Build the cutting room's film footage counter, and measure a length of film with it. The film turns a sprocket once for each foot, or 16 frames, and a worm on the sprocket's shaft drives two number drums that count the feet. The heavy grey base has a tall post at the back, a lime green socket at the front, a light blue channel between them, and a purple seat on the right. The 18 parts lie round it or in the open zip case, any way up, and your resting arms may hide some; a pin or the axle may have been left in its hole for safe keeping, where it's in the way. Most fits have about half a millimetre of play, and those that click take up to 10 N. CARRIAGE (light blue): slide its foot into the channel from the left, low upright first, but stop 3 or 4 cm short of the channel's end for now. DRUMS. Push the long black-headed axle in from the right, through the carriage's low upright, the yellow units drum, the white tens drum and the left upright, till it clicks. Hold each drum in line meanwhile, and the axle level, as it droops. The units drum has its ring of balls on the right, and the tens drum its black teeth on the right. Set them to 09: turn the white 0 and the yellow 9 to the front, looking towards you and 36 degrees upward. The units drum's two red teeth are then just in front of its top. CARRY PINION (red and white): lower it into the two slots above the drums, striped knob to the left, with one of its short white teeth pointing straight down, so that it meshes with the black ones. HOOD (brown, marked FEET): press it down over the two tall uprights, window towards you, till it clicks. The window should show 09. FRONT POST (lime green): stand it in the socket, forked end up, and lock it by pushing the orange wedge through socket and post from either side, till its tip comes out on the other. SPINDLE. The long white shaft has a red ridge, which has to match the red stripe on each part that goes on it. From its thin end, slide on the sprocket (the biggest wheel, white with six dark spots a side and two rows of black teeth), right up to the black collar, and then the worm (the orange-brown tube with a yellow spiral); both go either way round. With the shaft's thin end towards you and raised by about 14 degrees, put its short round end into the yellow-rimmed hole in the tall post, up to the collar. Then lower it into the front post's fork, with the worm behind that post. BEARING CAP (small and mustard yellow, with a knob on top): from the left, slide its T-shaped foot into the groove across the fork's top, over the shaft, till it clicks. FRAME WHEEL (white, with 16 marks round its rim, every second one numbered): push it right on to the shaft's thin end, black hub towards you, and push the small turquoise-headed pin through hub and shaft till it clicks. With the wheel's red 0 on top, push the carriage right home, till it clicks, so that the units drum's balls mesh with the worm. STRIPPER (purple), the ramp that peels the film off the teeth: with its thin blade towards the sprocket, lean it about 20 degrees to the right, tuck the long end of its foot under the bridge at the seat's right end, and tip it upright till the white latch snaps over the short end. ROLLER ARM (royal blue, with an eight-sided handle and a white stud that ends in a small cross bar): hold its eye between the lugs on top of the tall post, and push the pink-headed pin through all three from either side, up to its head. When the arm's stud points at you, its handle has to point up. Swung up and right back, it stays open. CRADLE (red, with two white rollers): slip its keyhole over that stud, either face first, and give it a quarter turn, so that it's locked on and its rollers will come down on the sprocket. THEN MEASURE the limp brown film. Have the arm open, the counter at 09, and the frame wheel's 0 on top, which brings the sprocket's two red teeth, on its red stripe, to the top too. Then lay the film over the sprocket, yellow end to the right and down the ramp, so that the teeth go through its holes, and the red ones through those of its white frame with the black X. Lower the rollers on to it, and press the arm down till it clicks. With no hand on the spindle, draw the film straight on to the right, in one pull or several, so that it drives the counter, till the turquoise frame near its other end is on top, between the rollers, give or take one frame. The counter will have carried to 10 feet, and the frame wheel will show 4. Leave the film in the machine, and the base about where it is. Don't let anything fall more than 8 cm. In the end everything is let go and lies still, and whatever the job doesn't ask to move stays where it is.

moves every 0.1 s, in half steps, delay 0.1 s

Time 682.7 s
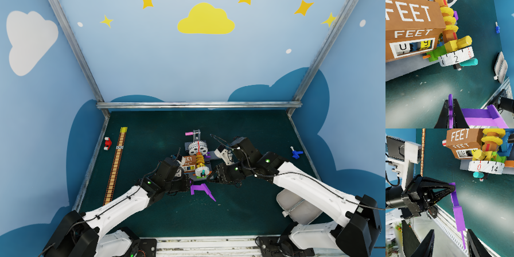C552 R524680330431572504571566524043 L508701338562569537578441481005

R489514495 L515474520516506487496
R492516494 L513474519514506488496
R495512494 L510480517514506488496
R496512492 L508480516512506489496
R496512492 L508478516512504489496
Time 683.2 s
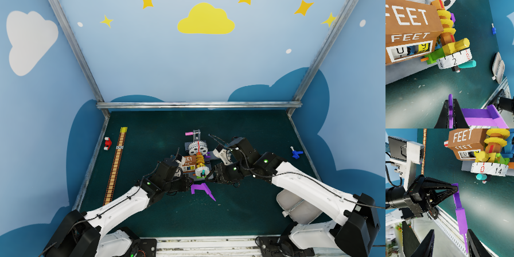C552 R523680330430572505570567524043 L508702338563568538577439479005

R496512492 L511474515512504489496
R497512493 L511474515512504489496
R501512496 L511474515511504491496
R501510498 L511474515511504491496
R501504498 L510476514510504492496
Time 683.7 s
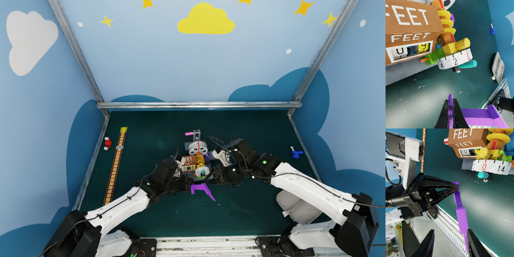C552 R523682330431572504571566524043 L509701339565566539576438478005

L508480510507504493496
L505486506505502496496
L505490503
L503494502
L502494501
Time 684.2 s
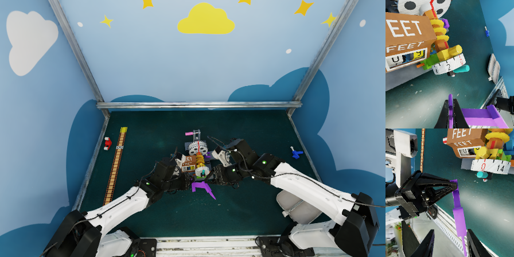C552 R523682330431572504571566524043 L509699340567563540574437475005

L502496501
L502496501
L502496501
L502496501
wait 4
R510488502 L497504490492506501496
R518480505502502501500 L497508483486510502496
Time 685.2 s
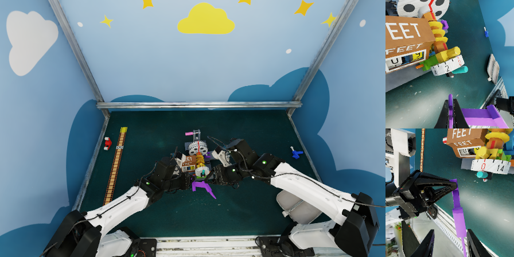C552 R523682330431572504571566524043 L510698341567562540573437474005

R521476505 L497510480485512504496
R509478504 L492514480482512505496
R499482502 L489516480479514505496
R492490501 L490512483480512503496
R492494501503498502500 L492512484480512503496
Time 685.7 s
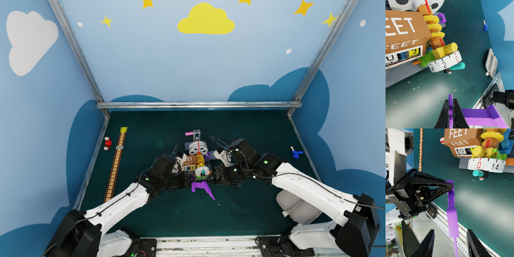C552 R524682330432573504572566523043 L509697340569565531572436474005

R490500500 L493512483483510503496
R490502500502498501500 L492512484483508503496
R493502503 L492510490486506502496
R497502505 L492506497487506501496
R497502505 L494508498489504502496
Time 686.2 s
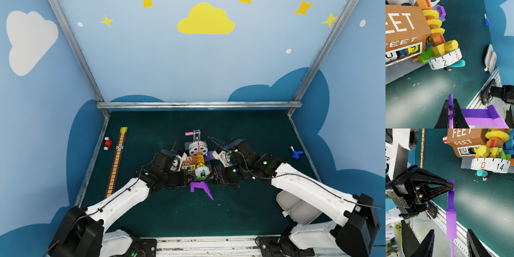C552 R523682329431572504571566525043 L509697339570567525571435475005

R498502503 L495508494490504500496
R497500505 L495510489492504501496
R498500503 L495512489492502501496
L496510492492502501496
L496510492493500500496
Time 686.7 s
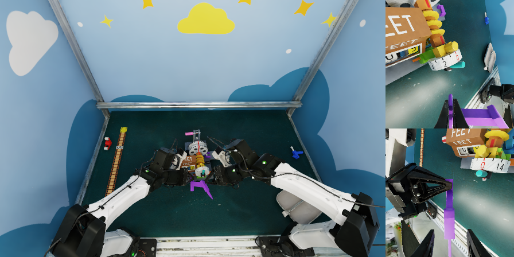C552 R523682329431573503571566524043 L509697340570568523571435475005

R499496502 L496508495
L496506495
L498506496
L498506496
L498506496
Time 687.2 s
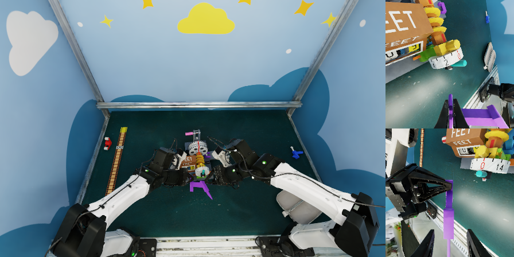C552 R523682329431573504571566524043 L508697339570568522571434476005

L498506496
L498506496
L498506496
L498506496
L500504497
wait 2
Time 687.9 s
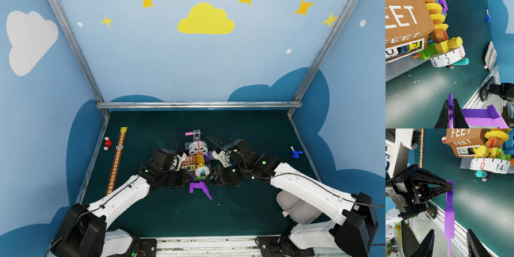C552 R523682329431573504571566524043 L508698339570568521571434477005

hold
hold
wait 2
R485510504
R473518508
R471520509
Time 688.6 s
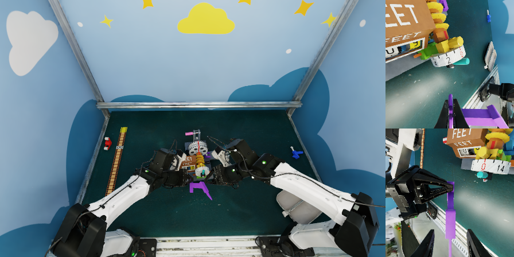C552 R521683330431572504571566525043 L508698339570568521571434477005

R473522508
R477518508
R478516504
R483518503
R490520500498500499500
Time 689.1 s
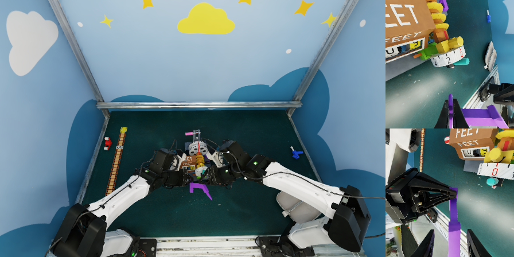C552 R516685330431572504570566525043 L508698339570568521571434477005

R494524498
R493528495496498495500
R493532493496498495500
R496530492495498494500
R499522494
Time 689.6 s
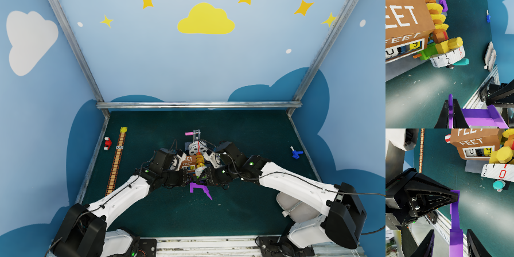C552 R514688330431573503571566526043 L508698339570568521571434477005

R503518495
R503514495
R503514495
R503514495
R505514496
R505512496
R504510498
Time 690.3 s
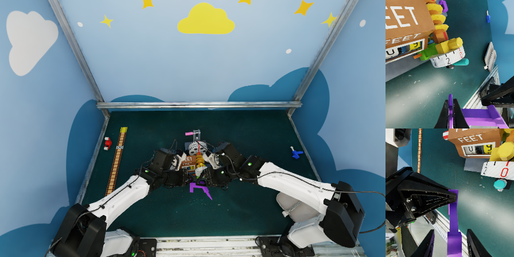C552 R515689330432573502571565525043 L508698339570568521571434477005

R503506500
hold
hold
hold
hold
R500500500502500501460
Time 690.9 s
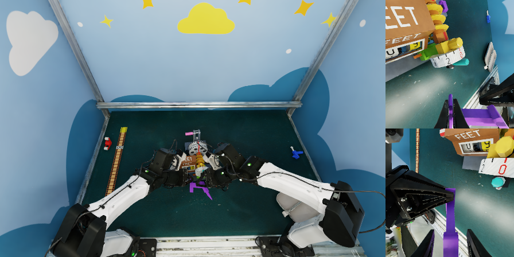C552 R515690330433574501572565524043 L508698339570568521571434477005

R500500500502500501460
R500498500502500501478
R500496500500500500484
R500496500500500500484
R500496500500500500484
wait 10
L497504493498504503514
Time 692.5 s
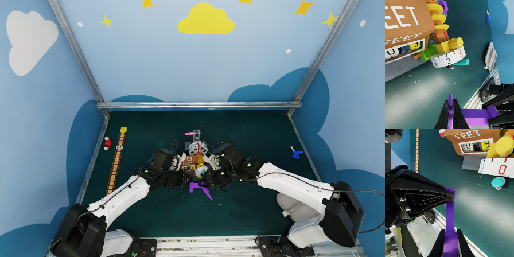C552 R515690330433574502572565525016 L508698339570568521571434477005

L495508487495506504512
L484498481495506504509
R498496503 L475486480495506504500
R498496503 L475484483496504502500
R496496502 L476478488
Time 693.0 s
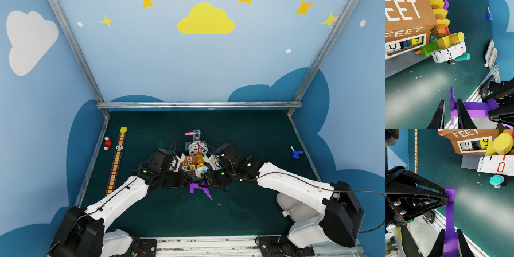C552 R515690329433574501572565524016 L505697337570569520572434477016

R498498503 L480478491
R498498503 L480476493499502502500
R498498503 L482476495
R498498503 L490484493
R498498503 L491484496500504500500
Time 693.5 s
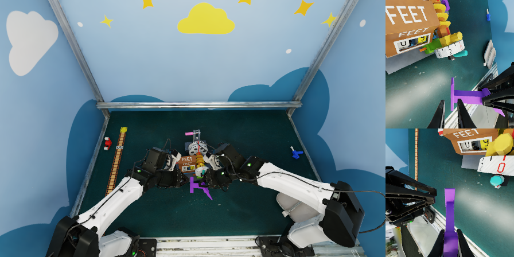C552 R515690329433574501572565524016 L502693336569569520572434478016

R496498502 L491484499501502498500
R497498500 L489480502
L488476504504500498500
L490480503
L494486501
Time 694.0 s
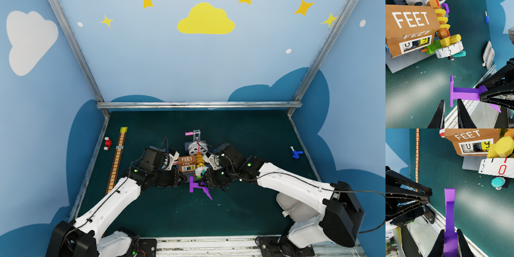C552 R515690330433574502572565525016 L500691336570568522572434477016

L498490499
L498492499
L500492500
L500492500
L500492500
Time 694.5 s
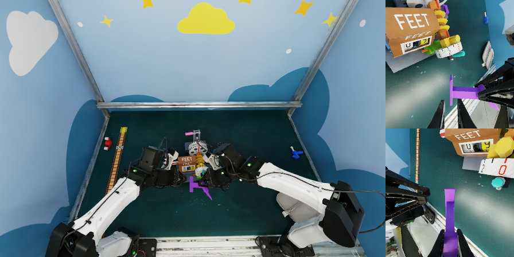C552 R515690330432574502572565525016 L500691336570568522571434477016

hold
hold
hold
hold
hold
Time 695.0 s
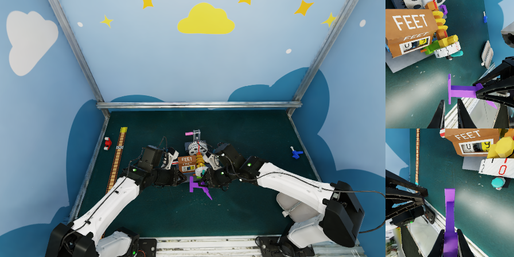C552 R515690330432574502572565525016 L500690336570568521571434476016

hold
L494492508514508505500
L487482515529516508500
R501502498498502499490 L488474531541522512500
R504502498496504499490 L493472541550524513500
R517504490488512496490 L503476551551526514500
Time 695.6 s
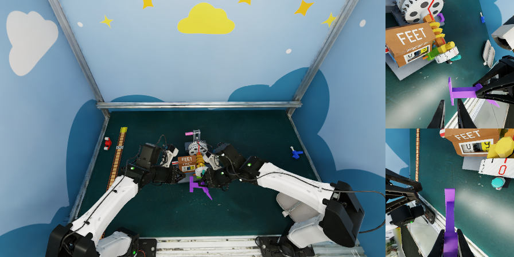C552 R515690330433574502572565524016 L499686340570567526571441461016

R530506482481518496490 L509482563553526515500
R547506479475524494490 L515486572555524516500
R563510476467530491490 L517484576556524515500
R570516491463534491490 L521484578558522514500
R573520505458536490490 L522482579558522514500
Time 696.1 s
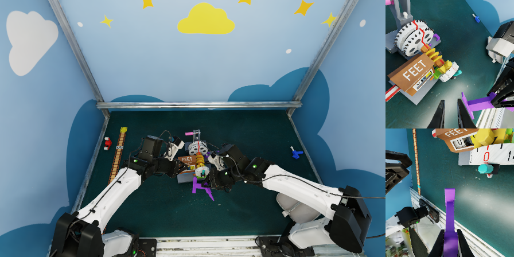C552 R520688329433574503574567507016 L501684350570564532565461435016

R568522514455536491490 L524484578557522513500
R564520513455536491490 L525484576556522515500
R558516519454534492490 L525486569552520512500
R552512524456534493490 L522490562548518512500
R548512536453536494490 L517492549540516509500
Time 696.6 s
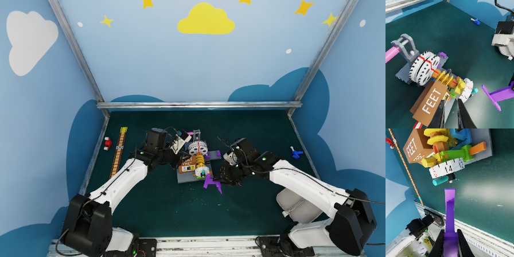C552 R531689337437578504575562475016 L505683362571559539557485419016

R547514538453538494490 L514492539536512508500
R544516541450538494490 L510492527527510507500
R543516543450538494490 L508494520521506505500
R539516545450538494490 L506498516515502503500
R537516545450540494490 L505500513510500502500
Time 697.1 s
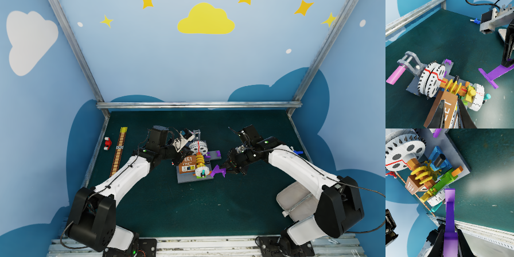C552 R539690351440580503566551444016 L506683366572556542551498414016

R535516544449540496490 L504502512509500501500
R534518546447542495490 L503504510
R530520548446542496490 L503504510
R527522548445542495490 L503506507
R520524548445544495490 L502506504
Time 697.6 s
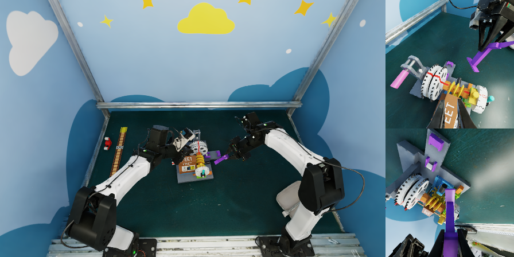C552 R544691367443582500549535420016 L506682367572554544551502414016

R515526548443544497490 L500506500
R508530547443544497490 L500506497
R500532549443544497490 L500506497
R487534547452538498490 L501508496
R479534537461530500490 L501508496
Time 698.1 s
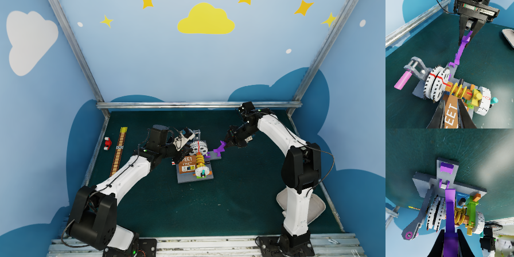C552 R542694385443582498527516405017 L506682368571554545552503415016

R478532524468522500490 L501506496
R487526505473516500490 L501504498
R485532494476510500490
R483536486478506499490
R480540486480504501490
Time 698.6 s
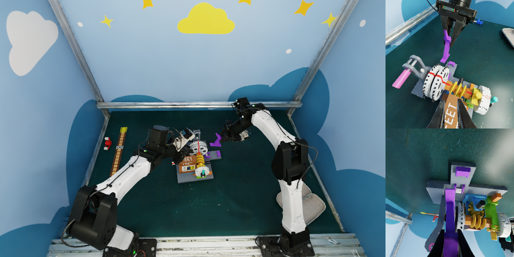C552 R539697392443582499517511402017 L506683368571554545552502415016

R486538485483504500490
R490536483483502500490
R492536480483502500490
R494542474481500499490
R495546472481500499490
